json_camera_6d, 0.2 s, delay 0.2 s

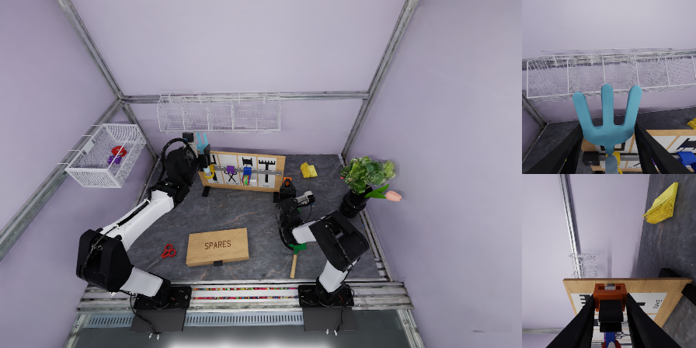R 116 41 885, 10 -77 63, 1 63 77, 38. L -244 -111 805, 9 -71 70, 100 9 -4, 65. Camera 886, -1 -63 -77
{"right": {"position": [0.116, 0.041, 0.885], "rotation": [0.995, 0.074, -0.071, 0.008, 0.634, 0.773], "gripper": 0.038}, "left": {"position": [-0.244, -0.111, 0.805], "rotation": [0.032, -0.698, -0.715, 0.995, 0.089, -0.043], "gripper": 0.065}}

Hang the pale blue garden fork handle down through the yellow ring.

{"right": {"position": [0.116, 0.041, 0.885], "rotation": [0.995, 0.073, -0.070, 0.008, 0.636, 0.772], "gripper": 0.031}, "left": {"position": [-0.243, -0.115, 0.800], "rotation": [0.025, -0.680, -0.733, 0.994, 0.092, -0.051], "gripper": 0.058}}
